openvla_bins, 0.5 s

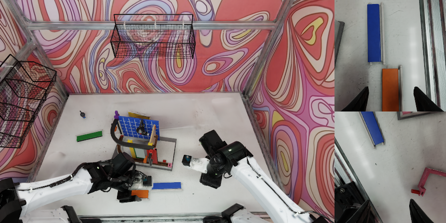R 154 253 739, -14 55 83, 33 -76 56, 53. L -117 329 783, 52 55 66, -1 77 -64, 64. Camera 872, 0 -64 -77

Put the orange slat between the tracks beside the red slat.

128 128 128 128 128 128 162 128 128 128 128 128 128 189
